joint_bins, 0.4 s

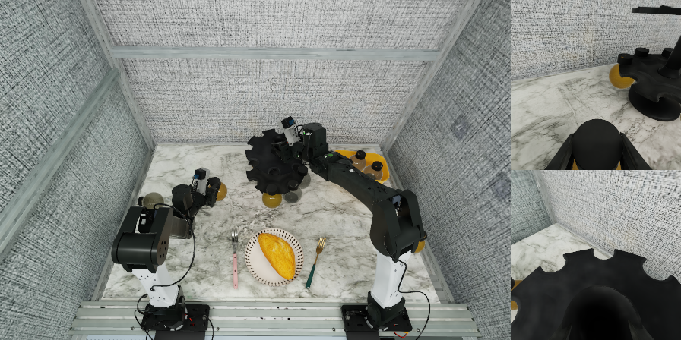R joints 24 113 94 -4 -15 -5, 519 -18 252, 70 61 -39, 65 -76 -1, 38. L joints -1 101 32 56 24 2, 433 224 124, 87 -43 -21, -43 -90 6, 40. Camera -126 66 888, 63 0 -77, 0 -100 0

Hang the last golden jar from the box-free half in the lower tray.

128 128 128 128 128 128 86 116 144 142 125 167 138 95
